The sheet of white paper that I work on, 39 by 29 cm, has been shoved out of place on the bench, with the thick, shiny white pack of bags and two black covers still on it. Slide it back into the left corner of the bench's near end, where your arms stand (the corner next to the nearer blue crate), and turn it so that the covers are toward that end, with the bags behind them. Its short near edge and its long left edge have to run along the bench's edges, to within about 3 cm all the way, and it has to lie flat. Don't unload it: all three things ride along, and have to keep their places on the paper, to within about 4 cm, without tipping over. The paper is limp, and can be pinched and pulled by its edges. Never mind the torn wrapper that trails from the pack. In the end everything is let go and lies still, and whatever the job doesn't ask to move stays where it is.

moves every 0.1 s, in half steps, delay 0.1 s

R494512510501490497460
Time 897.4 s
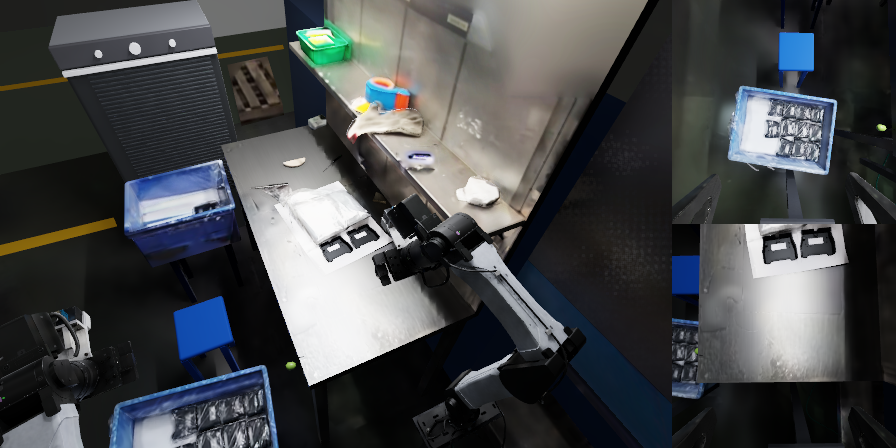C547 R533666373481588543593502538095 L392665314480587545591500541095

R490522522500482493460
R480540537502466487460
R471550551503456485470
R465556559504448484480
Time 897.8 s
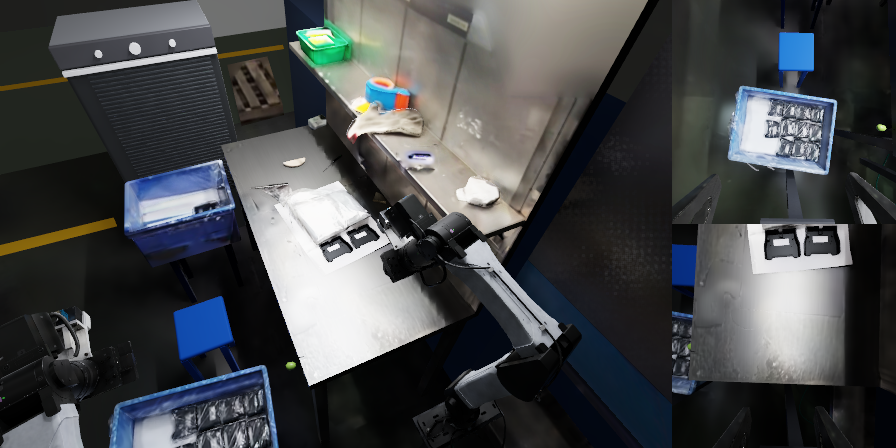C547 R532670376482590540589498545039 L392665314480587545591500541095

R462554563505444485494
R461552564507440484500
R460550562507440484500
R459552561507438484500
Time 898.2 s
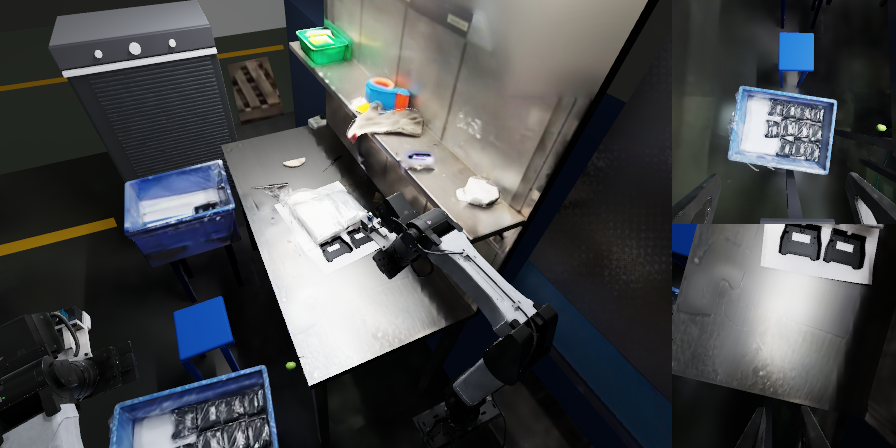C547 R528680384481592534575491565026 L392665314480587545591500541095

R460554560507438484500
R465554559505440485500
R465554559505440485500
R463552560505440485500
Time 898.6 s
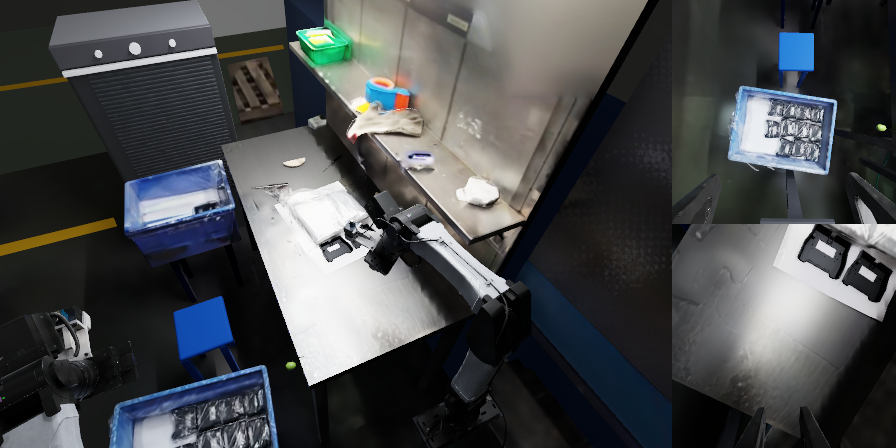C547 R523690393481594529554486583026 L392665314480587545591500541095

R461546561508440486500
R461540564509440488500
R462540563508440486500
R464542562506440487500
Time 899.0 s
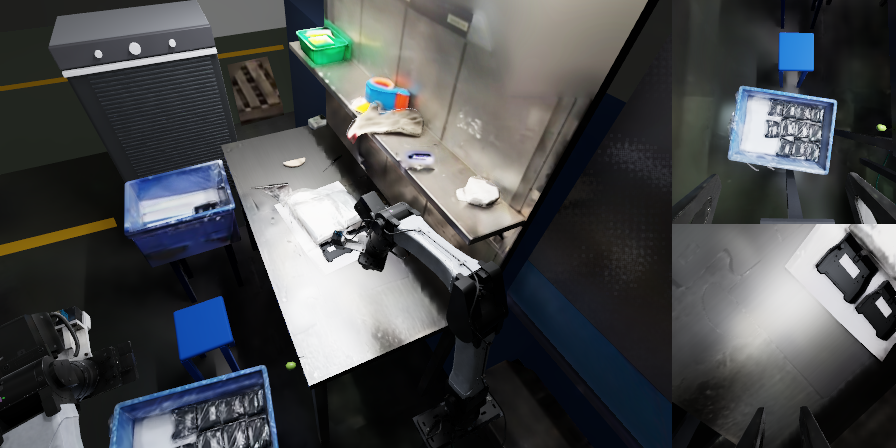C547 R519701402482596523528482594026 L392665314480587545591500541095

R466546561505440485500
R468550557504440486500
R468552557503440485500
R469552555503440485500
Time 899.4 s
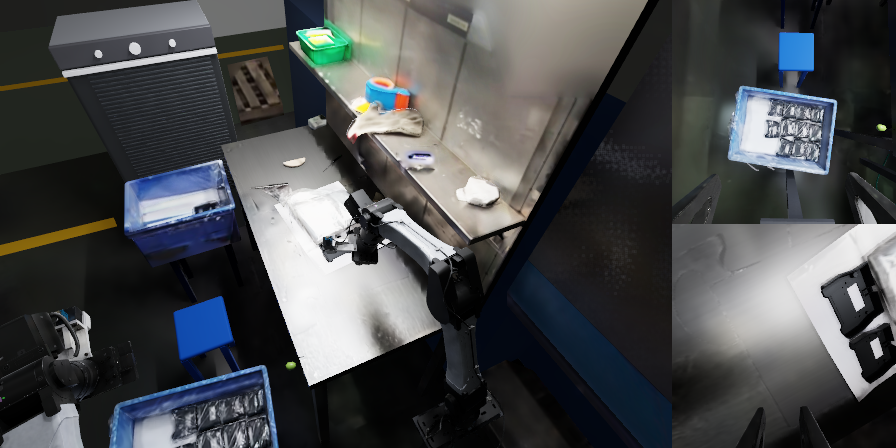C547 R514709412484597520500479598026 L392665314480587545591500541095

R470550549502444483500
R483538531499456487500
R490532522499462487500
R494528517498466488500
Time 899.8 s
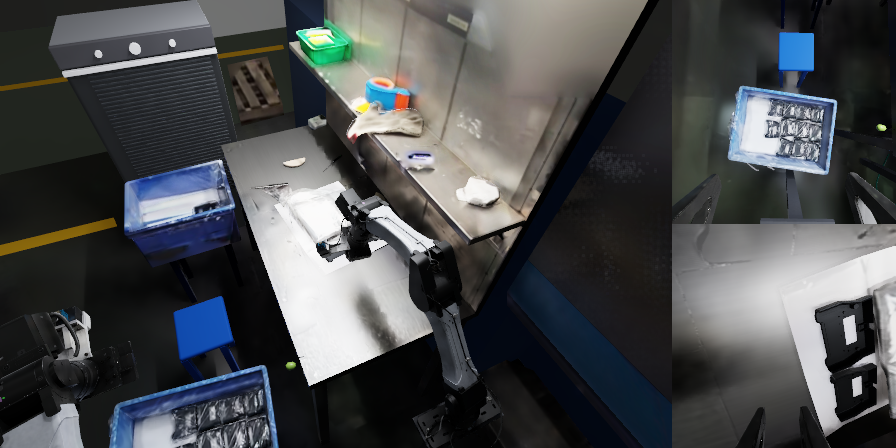C547 R509717420485597519476478595026 L392665314480587545591500541095

R490528519498468488500
R493532516497472486500
R500528504495478487500
R503524501494482490500
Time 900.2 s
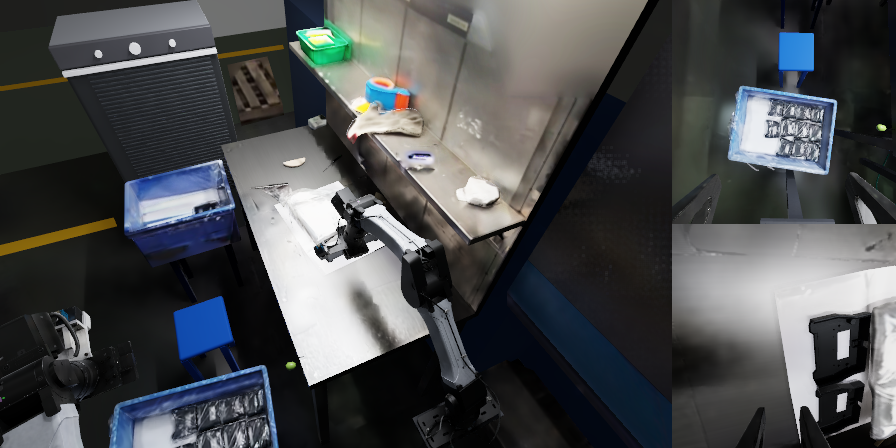C547 R507720425486597518463478590026 L392665314480587545591500541095

R504518502495484491500
R500518504495484491500
R500522504495486491500
R501526502494486490500
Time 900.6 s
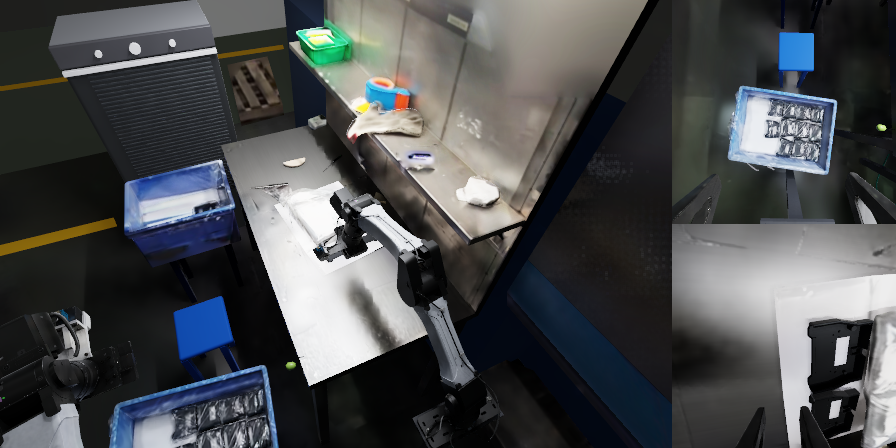C547 R506722427487598518456478587026 L392665314480587545591500541095

R503524498494488490500
R504518495493490492500
R507514492494494494500
R507510492494496494500
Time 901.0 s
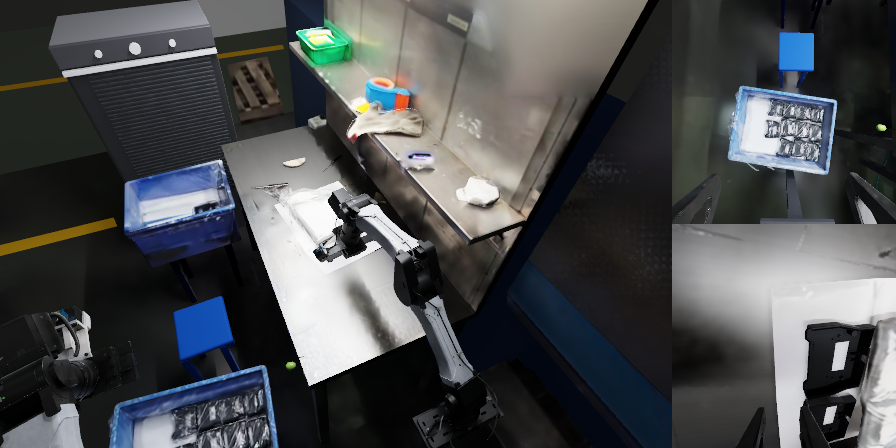C547 R506724428488598517452479585026 L392665314480587545591500541095

R505510493495496496500
R507510492495496496500
R505510493495498496500
R503508494
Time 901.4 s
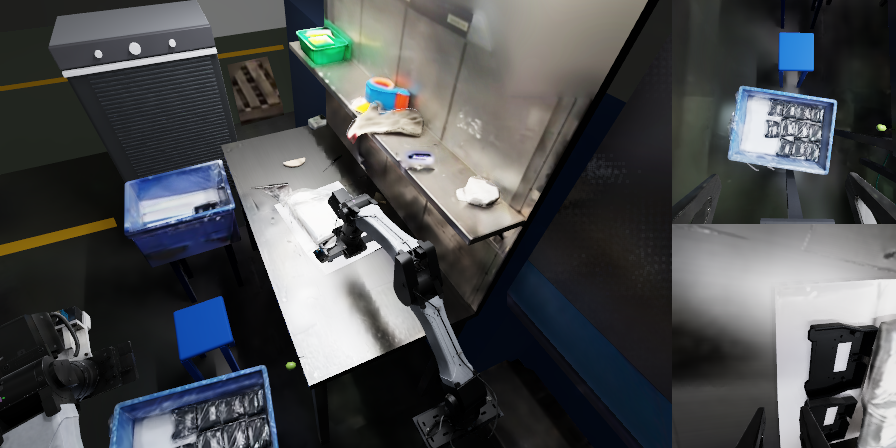C547 R506724428489598517451480585026 L392665314480587545591500541095

R502506496
hold
hold
R499496503
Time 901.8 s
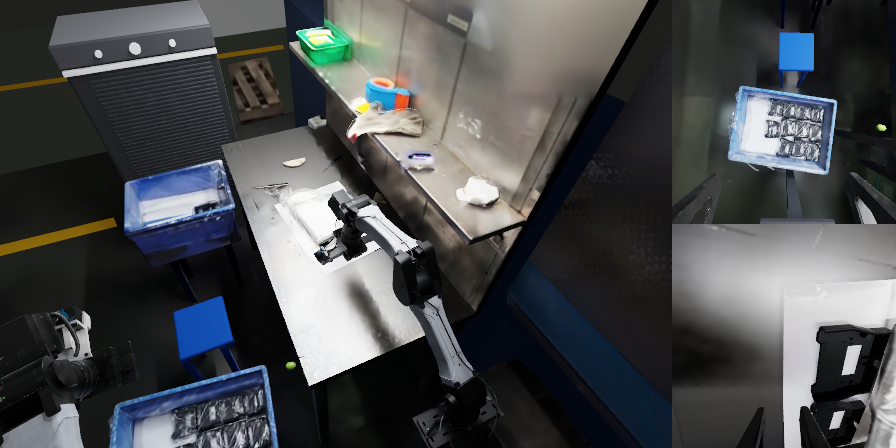C547 R507725427491599514450483585026 L392665314480587545591500541095

hold
hold
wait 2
R493528508497500499500
R487550514
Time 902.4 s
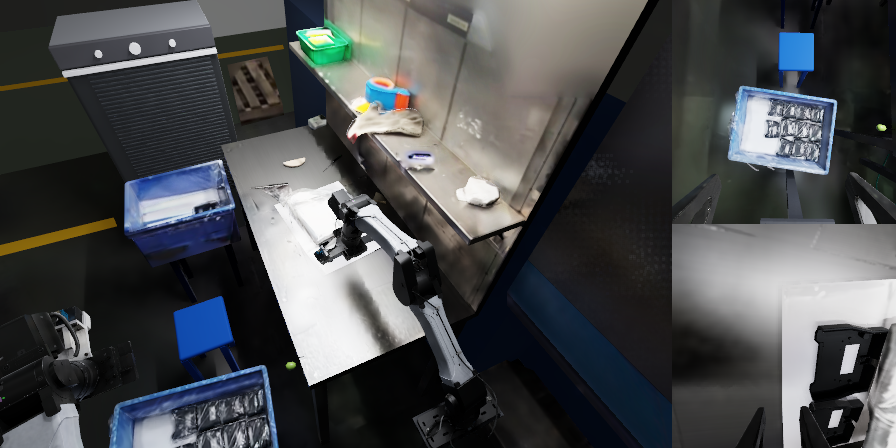C547 R506725427490598515450482585026 L392665314480587545591500541095

R489554513496500498500
R491558508494498497500
R489544509
R488534511499498498500
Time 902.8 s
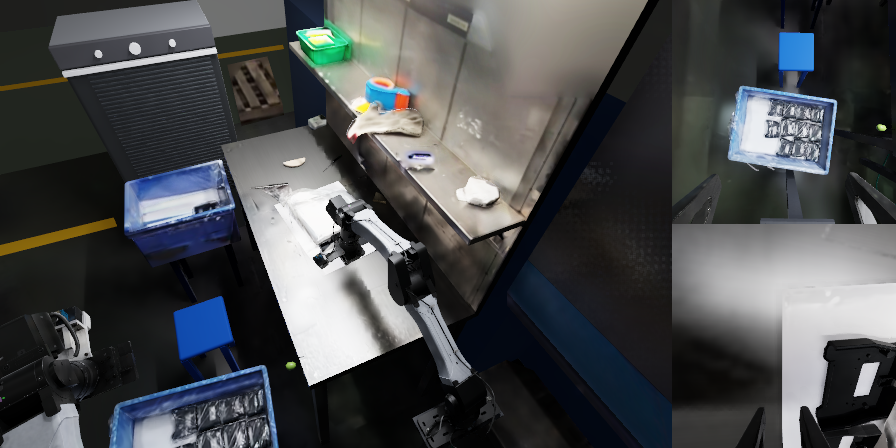C547 R505734429492599512450486585026 L392665314480587545591500541095

R490530506
R491528505
R495526499
R495524499
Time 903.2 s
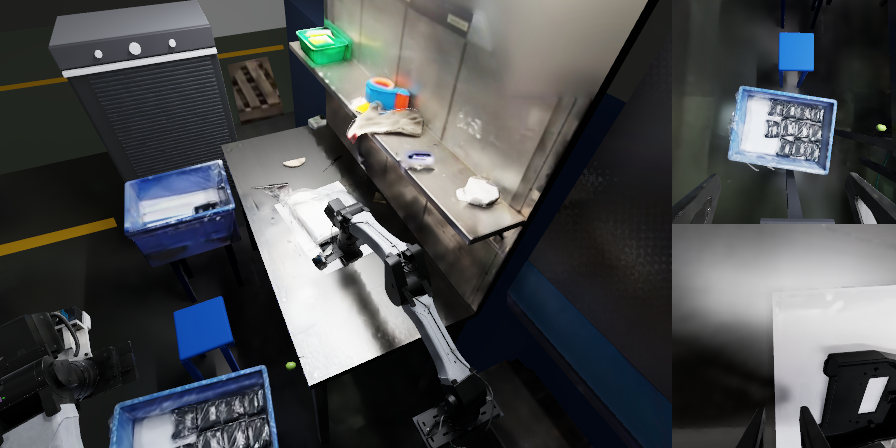C547 R505738430493599511450487585026 L392665314480587545591500541095

R495530496
R496530493
R496528493
R496526493
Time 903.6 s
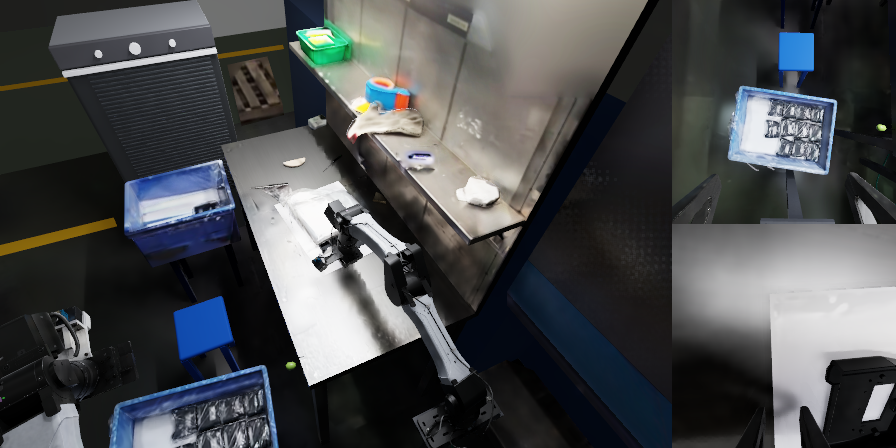C547 R505740431493599512450486585026 L392665314480587545591500541095

R498526492497500499474
R498520492497500499474
R498516492497500499491
R499516489497500499492
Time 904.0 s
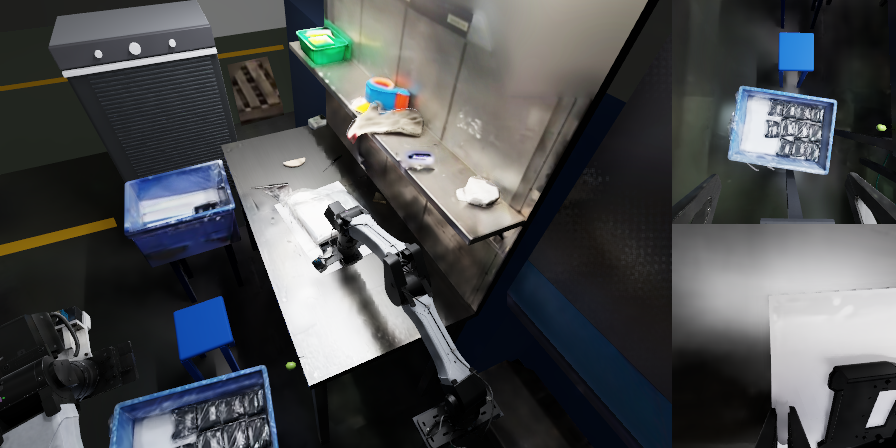C547 R505741431493599512450486585008 L392665314480587545591500541095

R497516490497498499492
R497516490497498499492
R497516490
R497514490
R500514491
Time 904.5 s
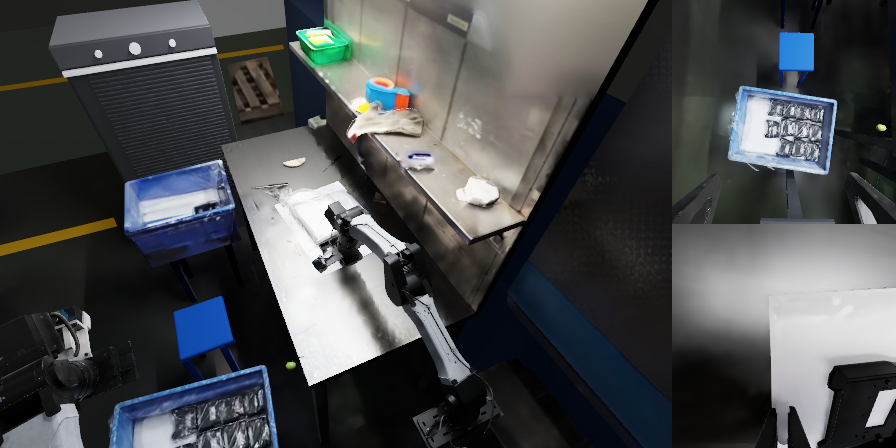C547 R505741431492599512450486585008 L392665314480587545591500541095

R499516489
R499516489
R500514491
R499514489
R500514491
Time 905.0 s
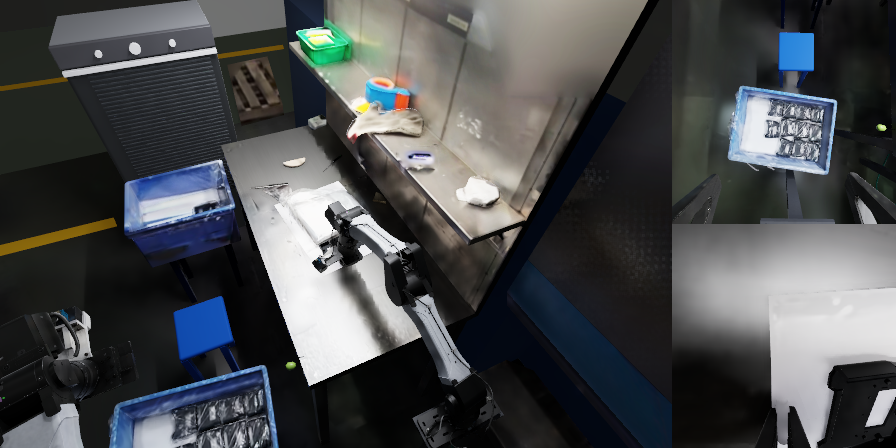C547 R505741431492599513450485585008 L392665314480587545591500541095

R500514491
R497514490
R498514492
R500514491
R500514491
R496500489495500499492
R493486488495502499492
R478482466497510499492
R466478441497516499492
R454480416497522502492
R447480399494524501492
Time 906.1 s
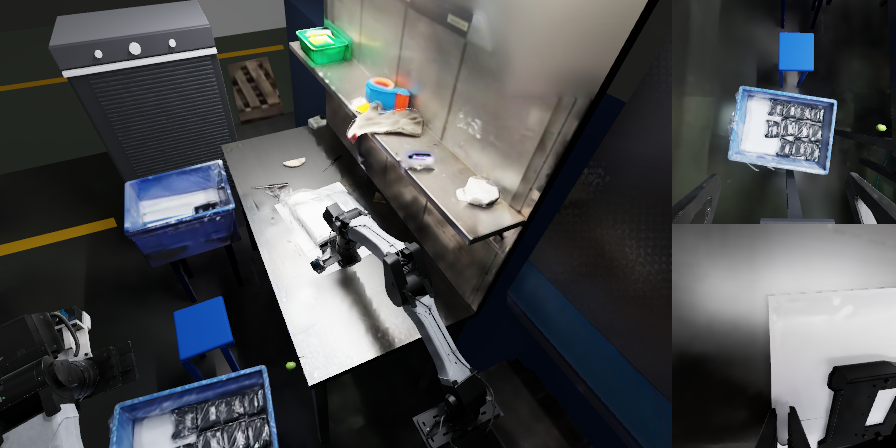C547 R503741428494599514453485587008 L392665314480587545591500541095

R451480402494524501492
R456480403495524503492
R461480403495524503492
R463480403493522504492
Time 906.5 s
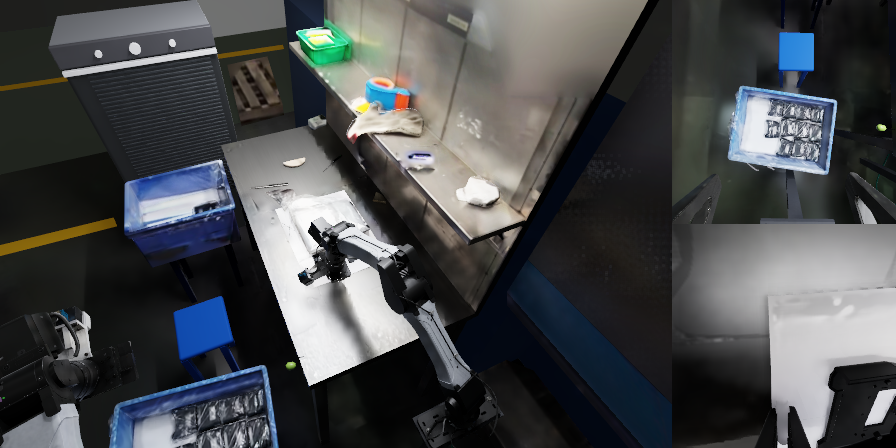C547 R496741415496599515462484591008 L392665314480587545591500541095

R466482400493520504492
R468480396491520505492
R474480398491518505492
R478482393490516503492
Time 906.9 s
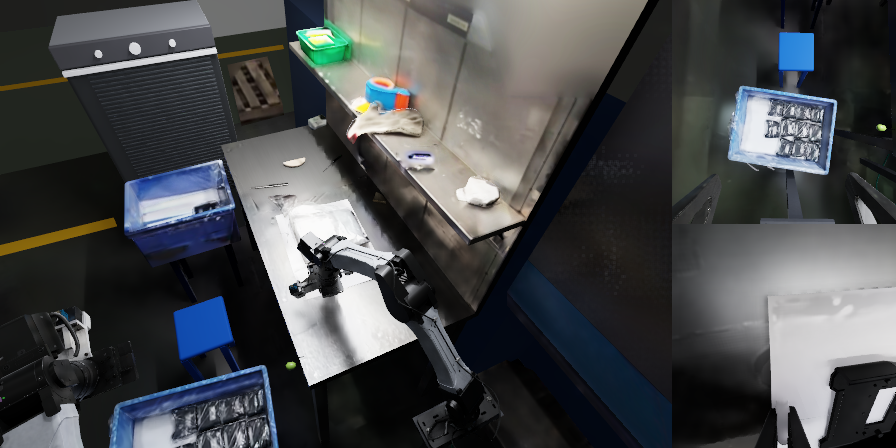C547 R491741403497599517470483594008 L392665314480587545591500541095

R481482391490514503492
R486482395490512503492
R493482391490508503492
R499482390490506503492
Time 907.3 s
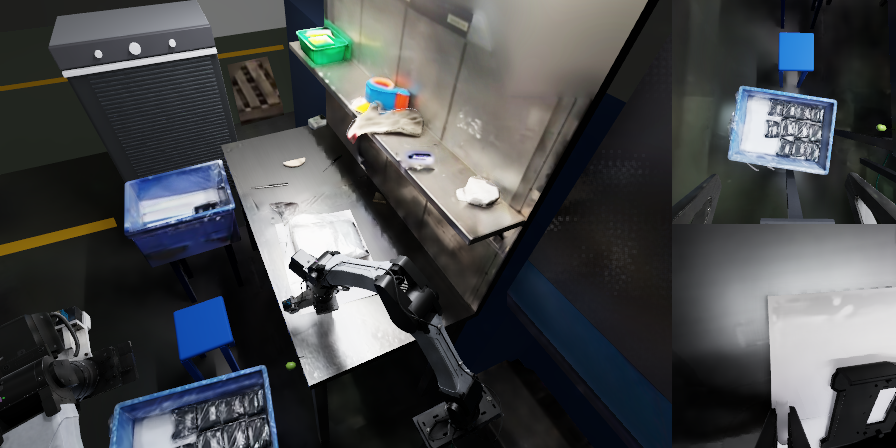C547 R489741390498599517474483595008 L392665314480587545591500541095

R504482394490504503492
R508482394490502503492
R514482395491500505492
R517482401490498503492
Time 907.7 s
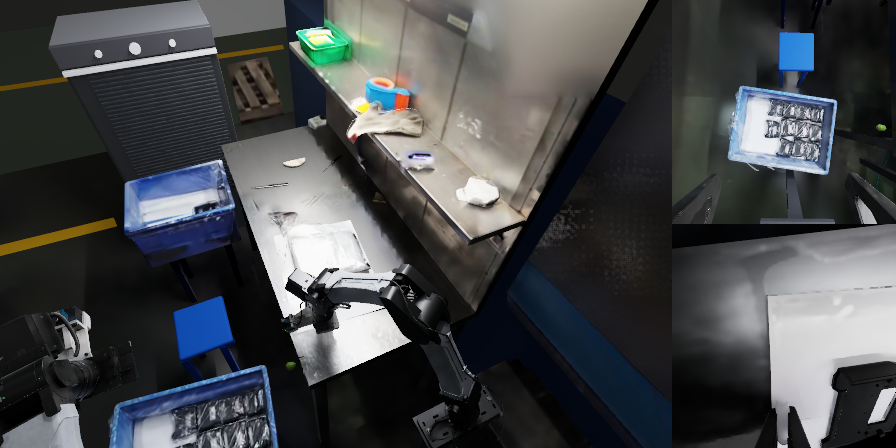C547 R489741375498599517473483595008 L392665314480587545591500541095

R520484399490496503492
R522484402490494503492
R526482404490494503492
R526484412490494503492
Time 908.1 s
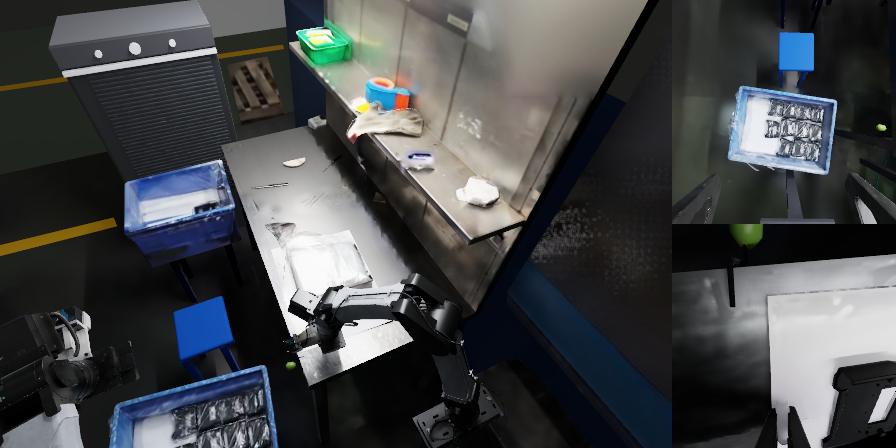C547 R493741362497599517468483593008 L392665314480587545591500541095

R523484427490496503492
R520484438490496503492
R517484449490498503492
R514484455490498503492
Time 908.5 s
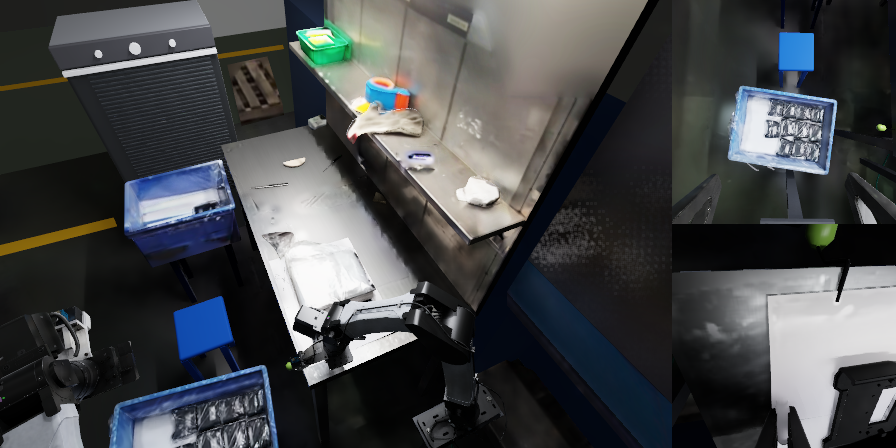C547 R496741353496599516464483592008 L392665314480587545591500541095

R511484459490498503492
R510484462490498503492
R510484462490500503492
R510484462490500503492
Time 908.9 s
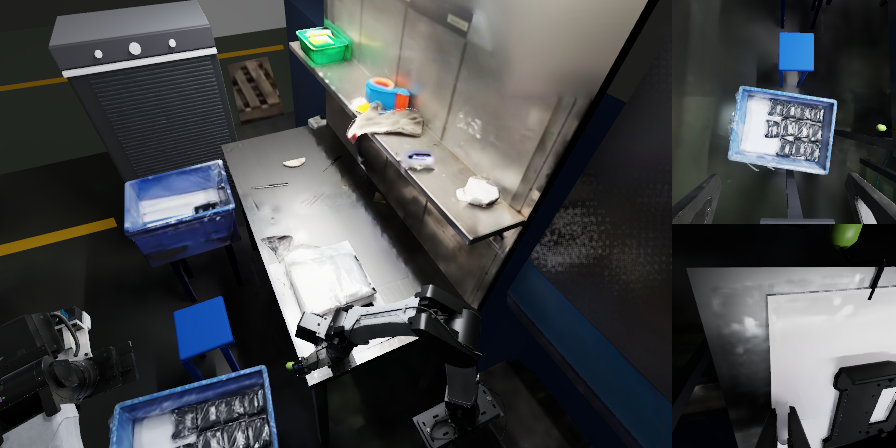C547 R498741350496599517462483591008 L392665314480587545591500541095

R512484461490498503492
R510484465490500503492
R506484471490500503492
R505484476490502503492
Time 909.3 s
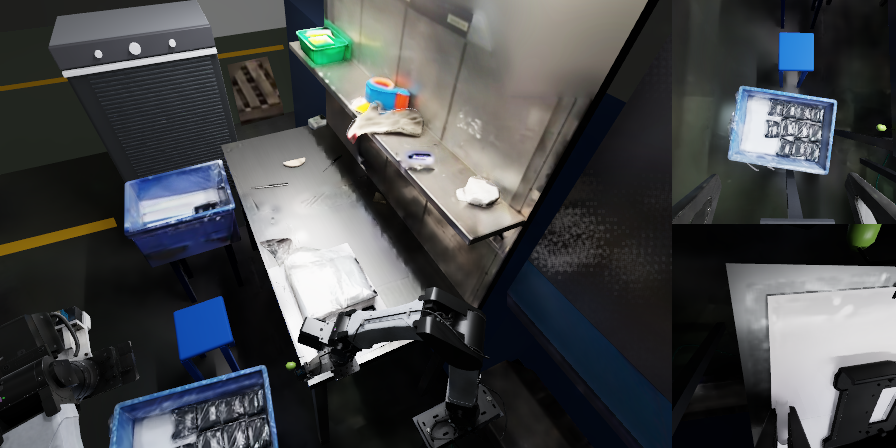C547 R499741347495598517461483590008 L392665314480587545591500541095

R503484477490502503492
R503484477490502503492
R503484477490502503492
R502484480490502503492
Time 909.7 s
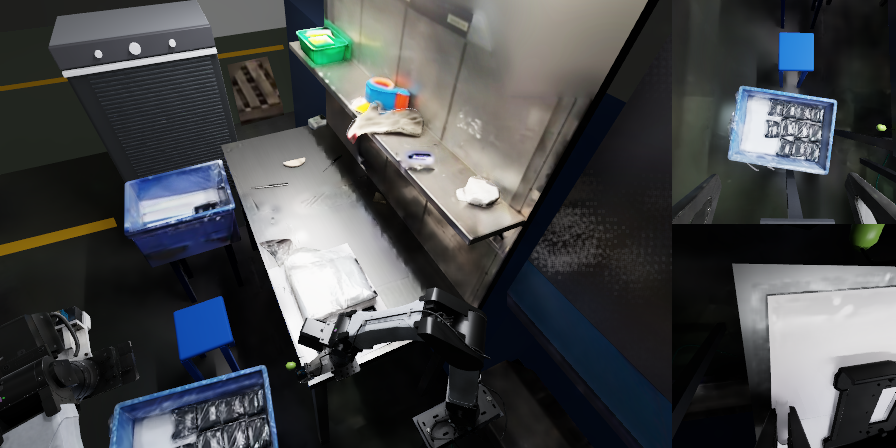C547 R500741346495599516461484590008 L392665314480587545591500541095

R499484489493502504492
R496488498
R493492504
R492494507
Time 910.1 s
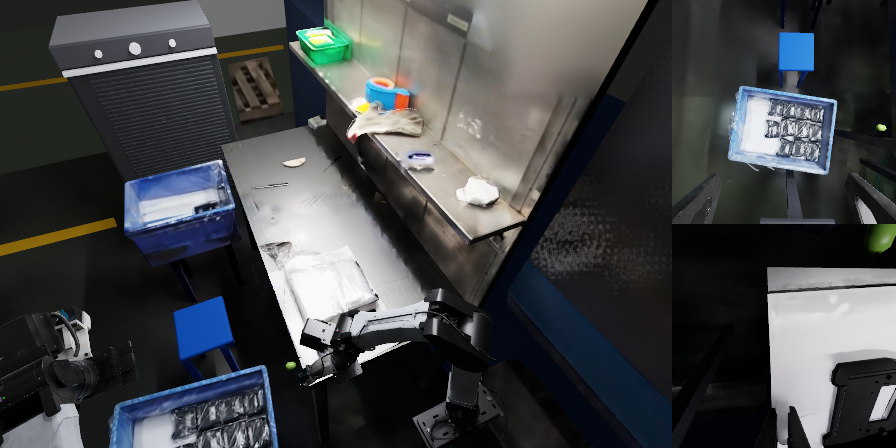C547 R501739344495599511461487591008 L392665314480587545591500541095

R492496507
R492496507
R492496507
R492496507
R492496507
R492496507
R494496506
R495498507
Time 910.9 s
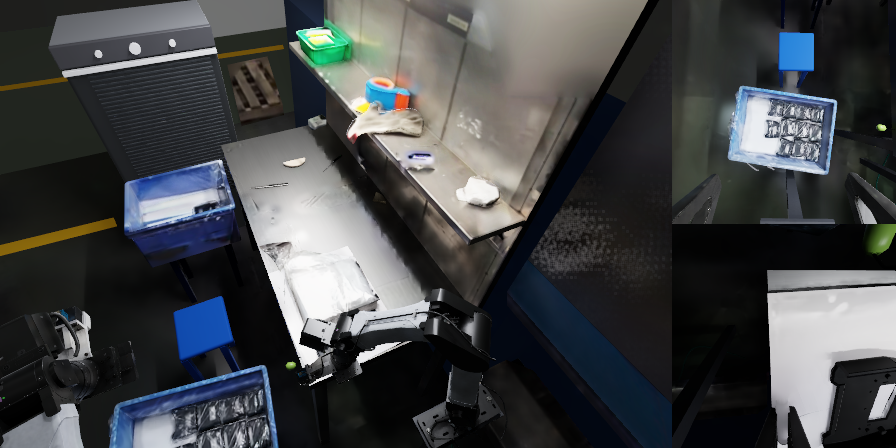C547 R500739344495599511461488591008 L392665314480587545591500541095

R495498507
R494498506
R496498505
R498500504
R500500504
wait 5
R499500503502500499514
R499500503502500499511
R498500501502500499509
hold
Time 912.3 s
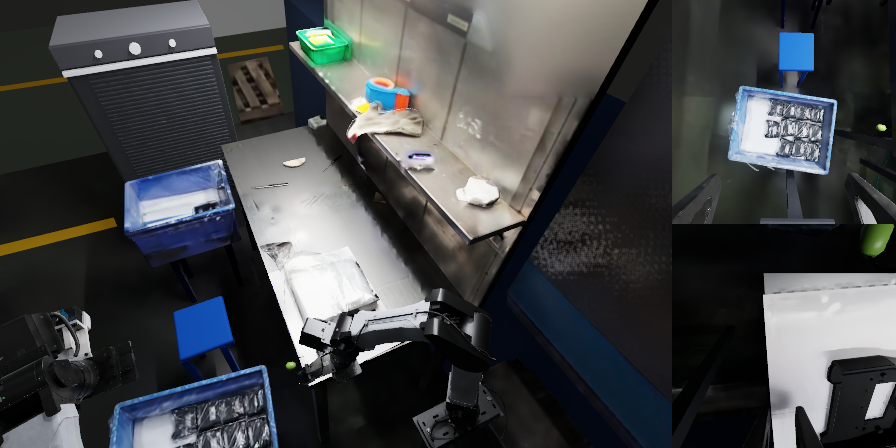C547 R500739344494599512461487591019 L392665314480587545591500541095

hold
hold
R503480501500500500500
R505458501
